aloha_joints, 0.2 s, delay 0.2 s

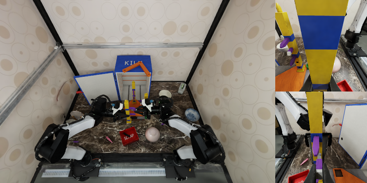R joints 25 78 38 31 -65 -10, 242 -29 252, 1 100 -5, 100 -1 1, 9. L joints -25 80 37 20 63 22, 238 30 211, 0 -99 -16, -100 1 -1, 22. Camera -145 -36 907, 64 0 -77, -1 -100 0
[-0.445, 1.397, 0.640, 0.354, 1.105, 0.383, 0.23, 0.432, 1.357, 0.656, 0.534, -1.131, -0.174, 0.09]

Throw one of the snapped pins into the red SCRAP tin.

[-0.445, 1.397, 0.640, 0.351, 1.106, 0.383, 0.00, 0.376, 1.308, 0.617, 0.464, -1.186, -0.225, 0.00]
